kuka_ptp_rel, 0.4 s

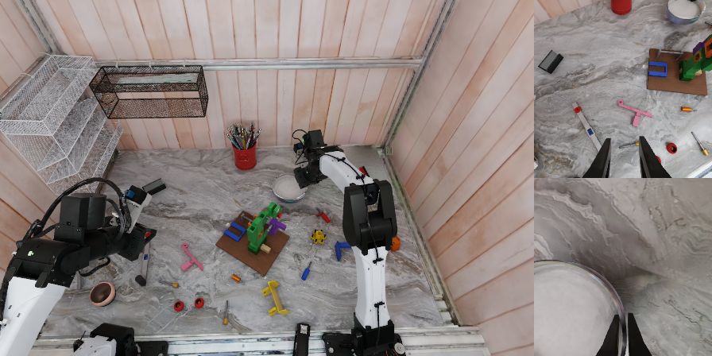R joints 11 125 106 -42 -3 -10, 518 -201 65, 40 14 -91, 35 -94 1, 6. L joints -11 48 62 -59 11 12, 230 231 241, 60 -31 -74, -46 -89 0, 24. Camera -115 -55 858, 63 -1 -77, -3 -100 -1

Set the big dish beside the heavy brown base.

R: PTP_REL {A1 5.05, A2 -2.11, A3 -5.82, A4 3.78, A5 1.53, A6 2.05}
R: GRIP(0.0)
L: GRIP(23.7)
